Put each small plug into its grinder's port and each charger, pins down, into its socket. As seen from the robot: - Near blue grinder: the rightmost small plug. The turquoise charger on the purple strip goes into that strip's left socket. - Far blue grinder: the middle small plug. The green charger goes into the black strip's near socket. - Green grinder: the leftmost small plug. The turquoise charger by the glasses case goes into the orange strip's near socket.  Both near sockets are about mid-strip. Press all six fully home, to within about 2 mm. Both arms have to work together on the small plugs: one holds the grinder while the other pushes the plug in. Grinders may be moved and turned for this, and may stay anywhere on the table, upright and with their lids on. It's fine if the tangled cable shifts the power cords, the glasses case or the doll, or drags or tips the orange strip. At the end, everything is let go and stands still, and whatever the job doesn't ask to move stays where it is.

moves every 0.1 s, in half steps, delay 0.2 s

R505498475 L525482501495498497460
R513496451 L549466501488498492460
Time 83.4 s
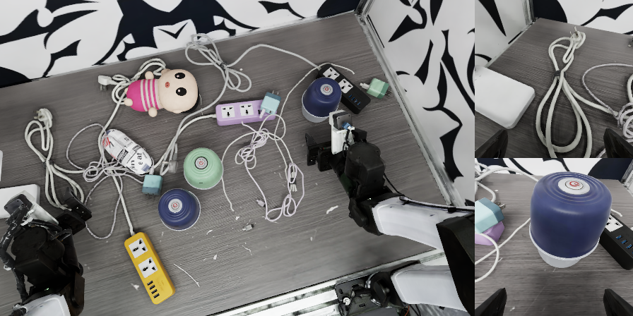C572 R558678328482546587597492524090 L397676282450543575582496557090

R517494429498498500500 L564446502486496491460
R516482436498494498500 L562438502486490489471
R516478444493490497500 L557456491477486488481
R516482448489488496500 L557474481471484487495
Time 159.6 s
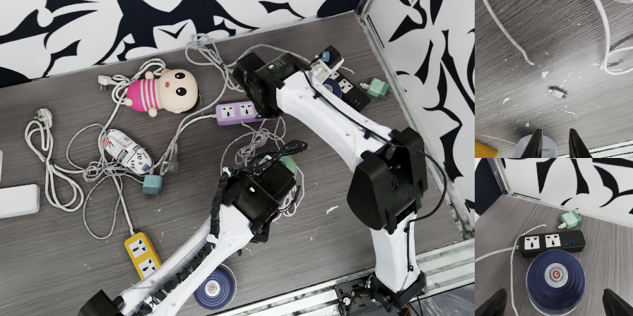C572 R551656346569553548558498419089 L506676267496600493600503493025

L500454518516332501500
L500454518516378499500
L500454518516422497500
L500454518516460497500
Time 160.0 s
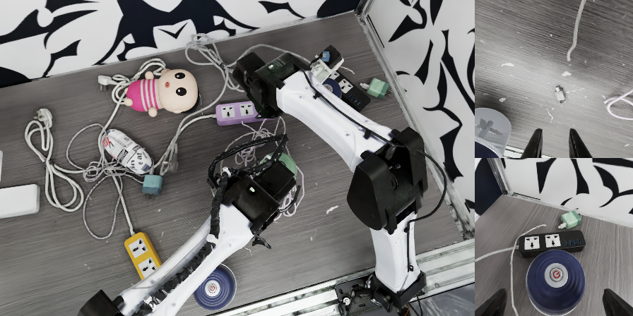C572 R551656346569553548558498419089 L506676267497600493576507564025

L500454518515478495500
L500454518515488495500
L500454518515492495500
L500458518513496495500
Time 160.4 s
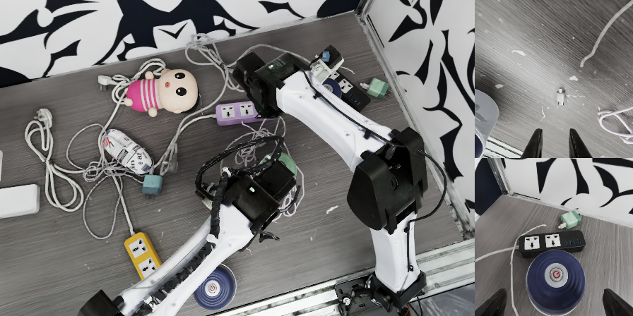C572 R551656346569553548558498419089 L506676267497600493560507580025

L499468516512498498500
L498484513506500501500
L497496505
L496502501
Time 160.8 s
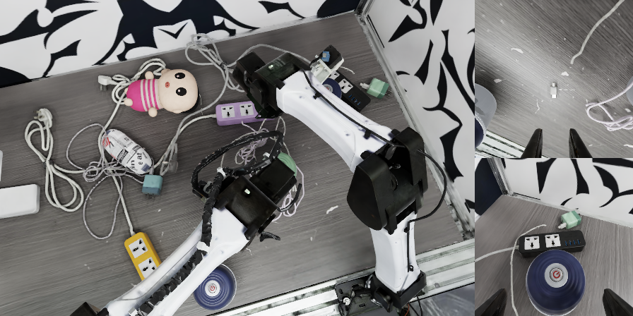C572 R551656346569553548558498419089 L507670269500600499557501582025

L496504499
L497504496
L498504498
L500504498
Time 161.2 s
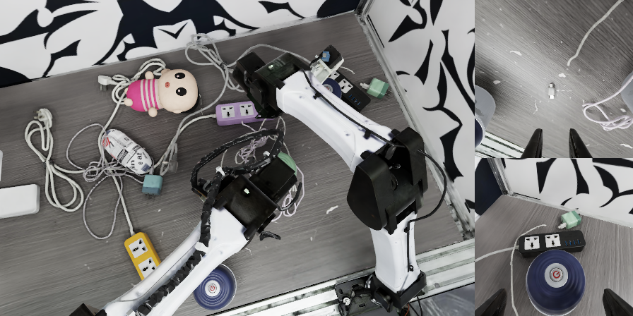C572 R551656346569553548558498419089 L506670270500600500557500582025

L500506498
L500506498
L500506498
L500506500
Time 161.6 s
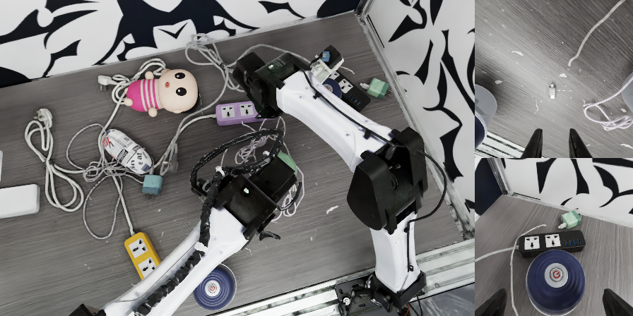C572 R551656346569553548558498419089 L506669269499600500557501582025

R509512506 L500536498
R520524510500502500500 L501566496498504500500
R525532515 L501588494
R521520516 L504574497
R516516519505502503500 L511562504503504495500
R509512517507502505500 L514554508505504495500
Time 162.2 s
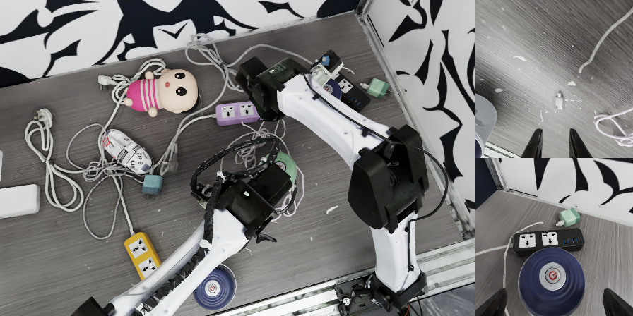C572 R553660346570553547558495419089 L505676268497600498558503581025

R509514515505502503500 L513552504503504495500
R511514512 L511550502
R509512513 L508542500
R508514511 L508534498
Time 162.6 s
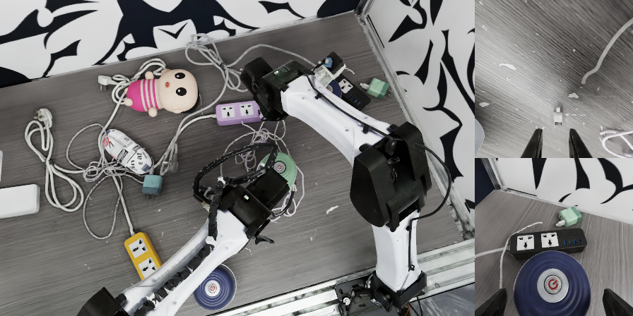C572 R555663347570554547557497418089 L505684268498600499559502581025

R508518511 L508530498
R508522509 L506530497
R508522511 L505532495
R508522511 L503532493
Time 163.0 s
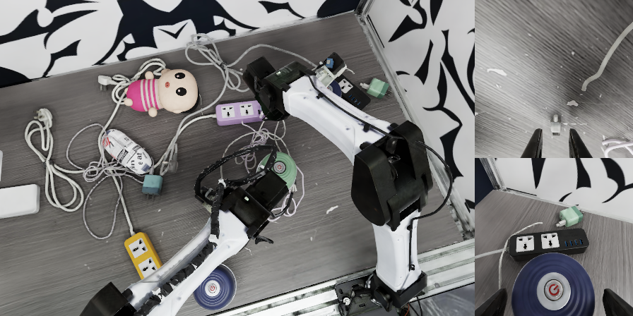C572 R556665348570554547557497418089 L506687269499600499559501581025

R508520509 L505528493
R505516507 L505522493
R503512507 L505518493
R503508507 L503518493
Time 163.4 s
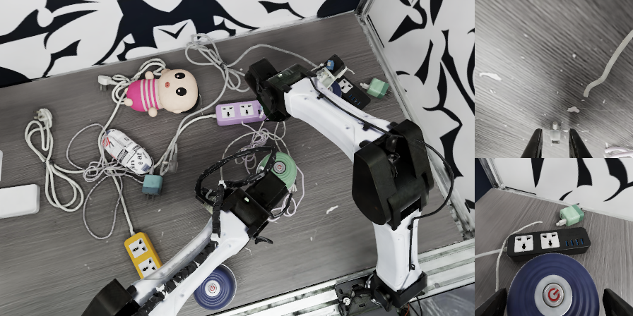C572 R557667349570554547557498418089 L506689269499600500559501581025

R503508506 L503518493
R503508506 L502518491
R503508504 L502514491
R503508504 L503508495
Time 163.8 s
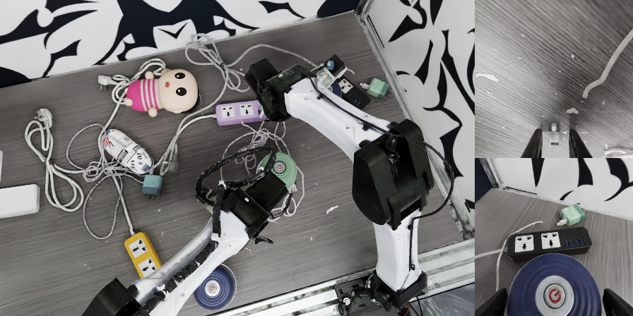C572 R557667349570554547557498418089 L506690269499600500559501581025

R500508502 L504502499
R500506500
hold
hold
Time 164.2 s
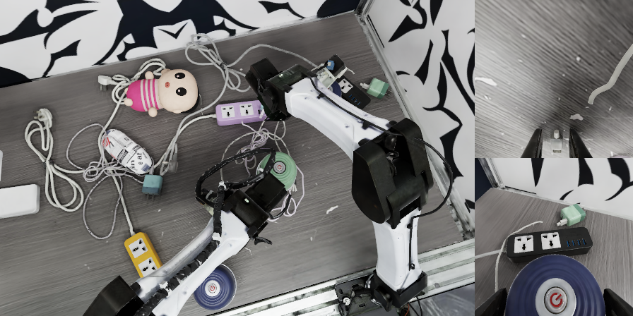C572 R557668349570554547557498418089 L505691269499600499559501581025

hold
R500498500500500500460 L500500498500502500475
R500498500500500500460 L500500500500502500475
R500500500500500500460 L500500500500502500491
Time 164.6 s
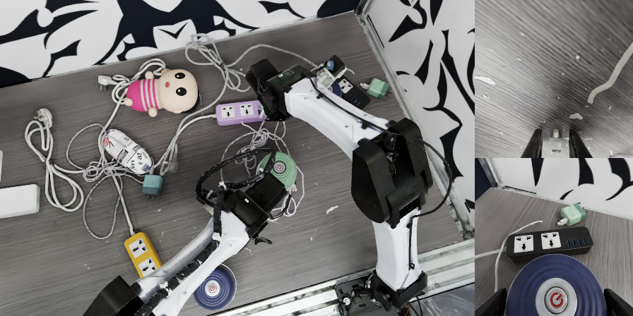C572 R557669350570554547557498418085 L506691268499600499559501581018

R500500500500500500460 L500500500500500500491
R500500500500500500460 L500500500500500500491
R500464490500496500490 L496478499
R500428482500492500490 L494458499
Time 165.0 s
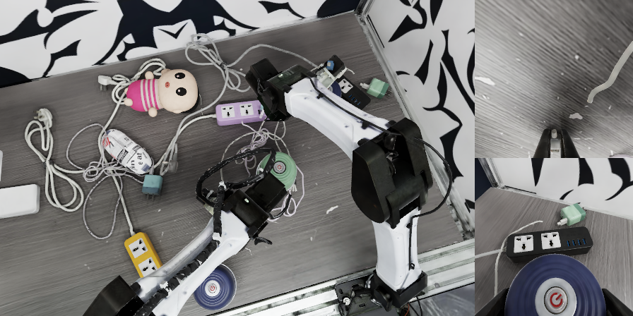C572 R557669350570554547557498418082 L506691268499600499560501580010

R499422455500480500490 L484430499500504500491
R501414433502470500490 L478402500502508500491
R501414443508472500490 L480402504504508497491
R487418454517468505490 L473392505505508495491
R482430461522466506490 L464392503504508497491
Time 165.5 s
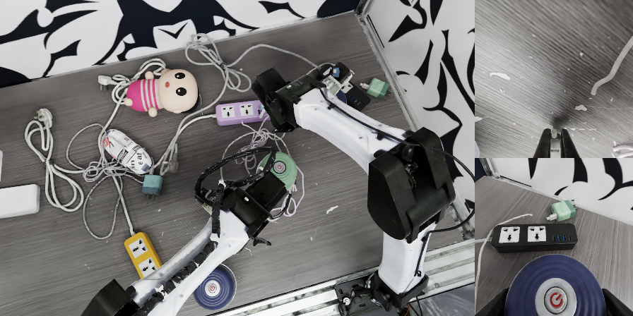C572 R560668342568557547561491421082 L504688267497600497562504579010

R485442454522466506490 L462394501502508500491
R484440450522464506490 L462388501502510500491
R483436452524464508490 L459384498504512499491
R481436457524464510490 L454390495502510500491
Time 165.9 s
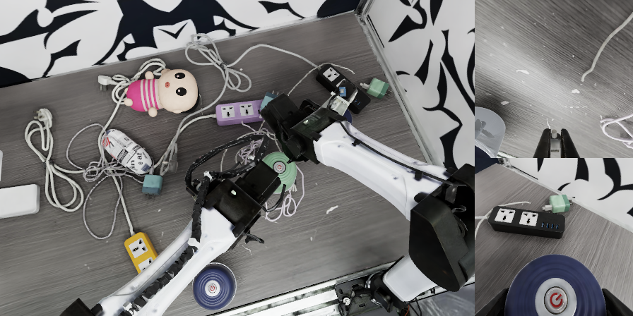C572 R560665330559559555574488433082 L501676268499600498565503576010

R481438455524464510490 L452388493502510500491
R481442453522464510490 L450386493502512500491
R481446453522466510490 L451390491502512500491
R480448447520464510490 L463416489502508500491
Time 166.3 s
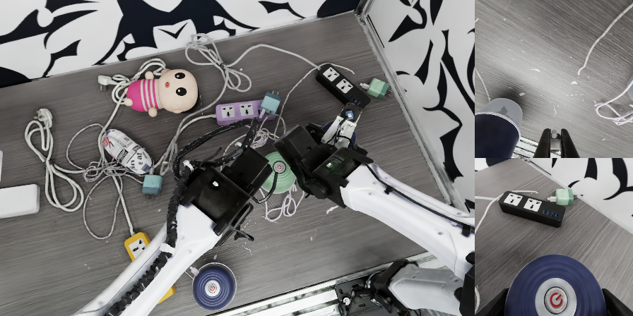C572 R561663317545559567586490450082 L496662270499600498569502573010

R479450443520462510490 L473442485
R478452451520466510490 L481464485
R472454448519466513490 L486470491
R467456445516466511490 L489470496
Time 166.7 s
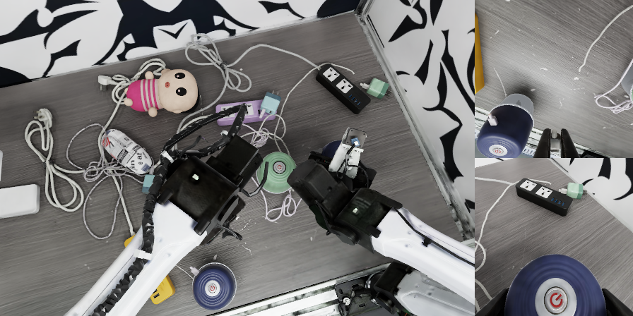C572 R560662304530559575595491469082 L492654269499600498572502570010

R470460449514470511490 L489470496
R469464445514470509490 L491472498
R468466439512468510490 L494476501
R469468443512472510490 L496486503
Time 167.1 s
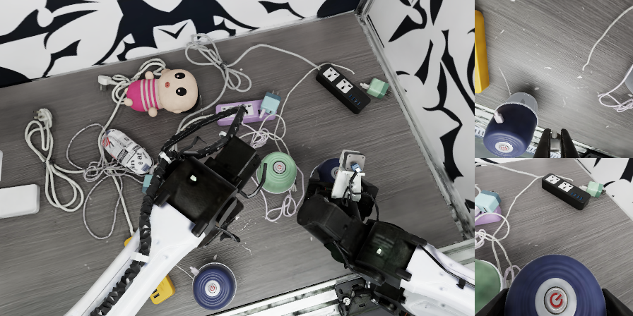C572 R556661295515558580599493487082 L492653268498600497572503569010

R471464443512474512490 L499498504
R469466443513476514490 L498504502
R474466450515480513490 L500504502
R467464455515480515490 L500504502
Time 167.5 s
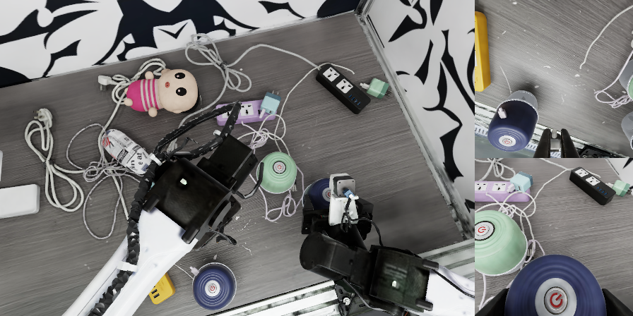C572 R550661282495560580599493512082 L491649268500600499572500570010

R459462459516480517490 L500504502
R459460467516482517490 L500504502
R447458469514480520490 L500504502
R435456470514478520490 L500504502
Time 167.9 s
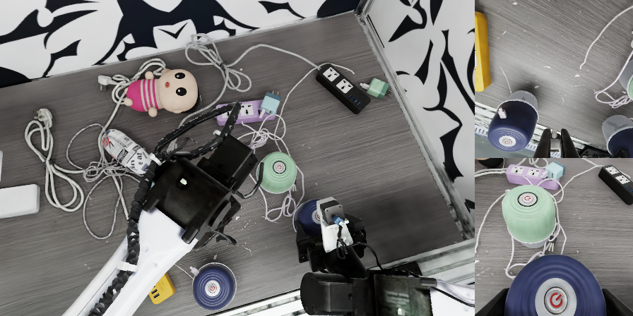C572 R544662271480561577595492531082 L491649268500600499572501570010

R432454473514478522490 L500504502
R419450469513474524490 L500504502
R410448467509472527490 L500504502
R412448468509472527490 L500504502
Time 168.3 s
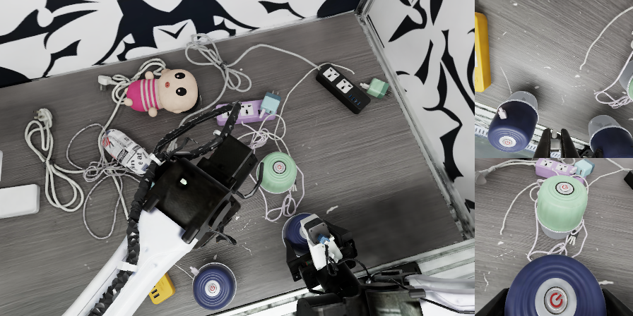C572 R538663265472562573590490543082 L491649268500600499572501570010

R405450461505470527490 L500504502
R400452456503466526490 L500504502
R411454460501472526490 L500504502
R420460465501476526490 L500504502
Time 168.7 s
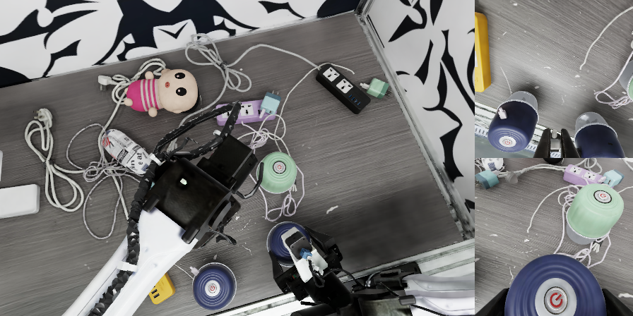C572 R528663260459560569581489558082 L491649268500600499572501570010

R426466467499480529490 L502504500
R441464477499486529490 L502504500
R454476484499492527490 L502504500
R464480491499496527490 L502504500
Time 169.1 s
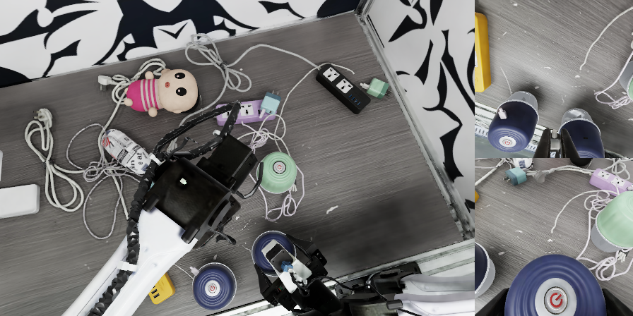C572 R521665255451560562573490568082 L491649269500600499572501570010

R466480492501498526490
R466480492499498527490
R466476492499500527490
R470478494499500525490
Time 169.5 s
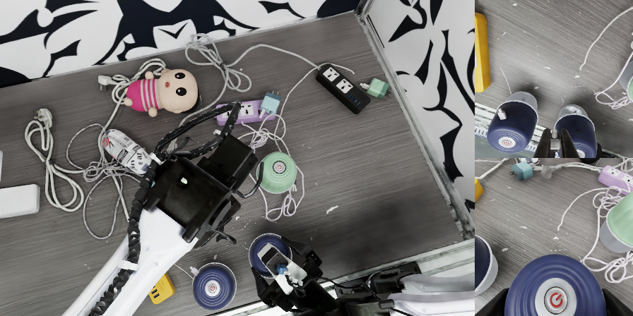C572 R519668254448560561571490570082 L491649269500600499572501570010

R475484495498500521490
R478488494500500518490
R480492494499500515490
R485496495498500513490
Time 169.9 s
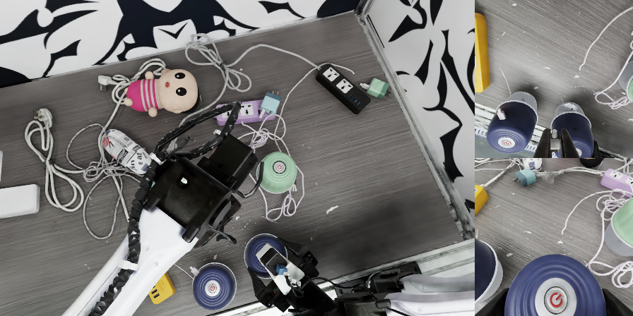C572 R517668254446557561571493570082 L491649269500600500572500570010

R489496494498498511490
R491496494498498511490
R493496493498498509490
R493496493497498507490
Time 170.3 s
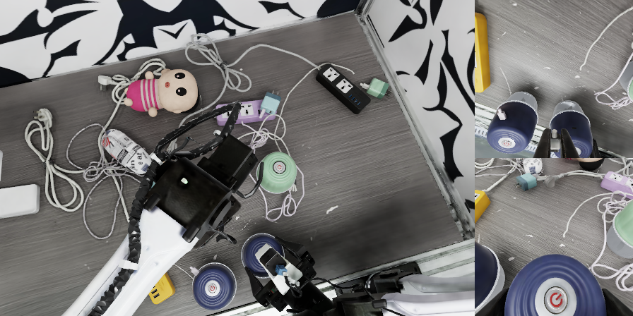C572 R516669254445556562572495569082 L491650269500600499572501570010

R493496493497496507490
R493496493497496507490
R493496493497496505490
R495496493
